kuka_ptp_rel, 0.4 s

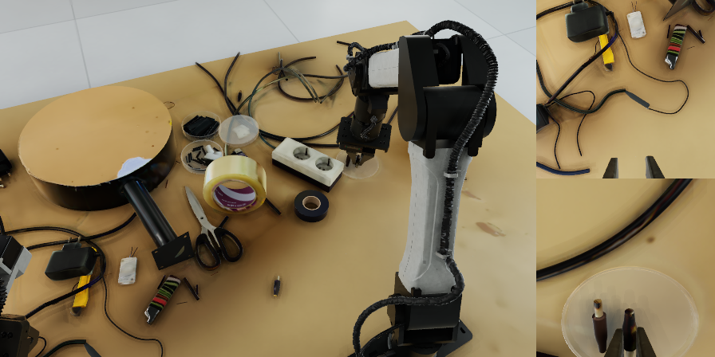R joints -25 120 82 -46 2 18, 369 -485 19, 8 -8 -99, -68 -73 0, 9. L joints -39 58 53 -55 -2 -3, 199 158 183, 41 -29 -86, -57 -82 0, 20. Camera -115 3 691, 58 -32 -75, -48 -88 1

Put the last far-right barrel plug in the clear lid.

R: GRIP(6.4)
L: PTP_REL {A1 -0.02, A2 -0.09, A3 0.06, A4 -0.13, A5 -0.05, A6 -0.03}
L: GRIP(20.8)
